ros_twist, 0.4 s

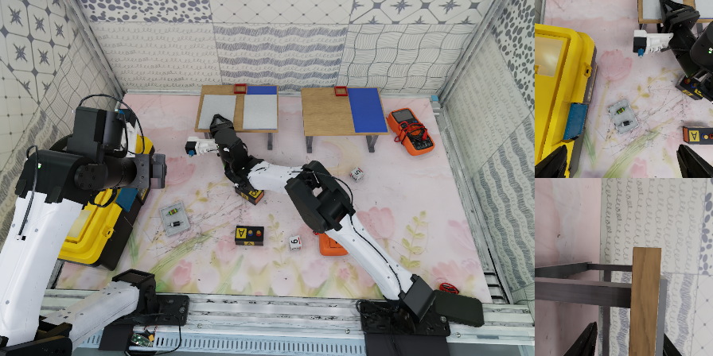R 533 181 91, 93 35 -14, 13 5 99, 44. L 235 287 281, 57 0 -82, 0 -100 0, 93. Camera -143 -3 863, 53 3 -85, 3 -100 -2

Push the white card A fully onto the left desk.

right_twist: {linear: {x: 0.001, y: 0.000, z: 0.010}, angular: {x: 0.02, y: -0.03, z: 0.01}}
right_gripper: {position: 0.048}
left_twist: {linear: {x: 0.000, y: 0.000, z: 0.000}, angular: {x: 0.00, y: 0.00, z: 0.00}}
left_gripper: {position: 0.093}
